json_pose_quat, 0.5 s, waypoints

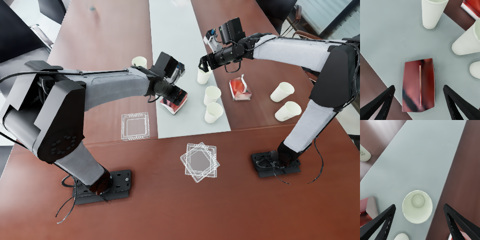R 468 -130 121, 57 26 -78, 42 -91 1, 95. L 337 52 79, 41 -39 -83, -69 -73 0, 95. Camera -53 106 597, 43 -11 -89, -13 -99 6
{"right": {"position": [0.468, -0.130, 0.121], "rotation": [0.068, -0.921, -0.205, -0.324], "gripper": 0.095}, "left": {"position": [0.337, 0.052, 0.079], "rotation": [0.110, 0.888, -0.352, 0.274], "gripper": 0.095}}

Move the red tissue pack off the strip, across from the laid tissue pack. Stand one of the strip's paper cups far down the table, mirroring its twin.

{"right": {"position": [0.467, -0.125, 0.079], "rotation": [0.070, -0.919, -0.206, -0.330]}, "left": {"position": [0.336, 0.052, 0.022], "rotation": [0.110, 0.888, -0.350, 0.278]}}
